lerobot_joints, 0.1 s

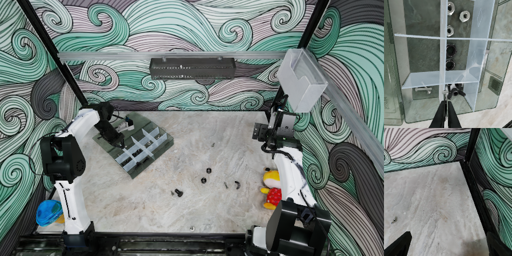R joints -14 78 66 -27 -3 -2, 400 -400 245, 76 -15 -64, -20 -98 0, 92. L joints 1 126 109 -76 14 38, 418 271 102, -3 -26 -97, -61 -76 22, 4. Camera -109 -85 866, 64 1 -76, 1 -100 -1
{"right_j1.pos": -14.3, "right_j2.pos": 78.3, "right_j3.pos": 65.8, "right_j4.pos": -26.7, "right_j5.pos": -2.5, "right_j6.pos": -1.8, "right_grip.pos": 100, "left_j1.pos": 1.3, "left_j2.pos": 125.5, "left_j3.pos": 109.4, "left_j4.pos": -76.0, "left_j5.pos": 14.3, "left_j6.pos": 38.5, "left_grip.pos": 4}

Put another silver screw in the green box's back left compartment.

{"right_j1.pos": -14.3, "right_j2.pos": 78.3, "right_j3.pos": 65.8, "right_j4.pos": -26.7, "right_j5.pos": -2.5, "right_j6.pos": -1.8, "right_grip.pos": 100, "left_j1.pos": 2.9, "left_j2.pos": 126.9, "left_j3.pos": 111.4, "left_j4.pos": -80.0, "left_j5.pos": 15.4, "left_j6.pos": 43.4, "left_grip.pos": 0}
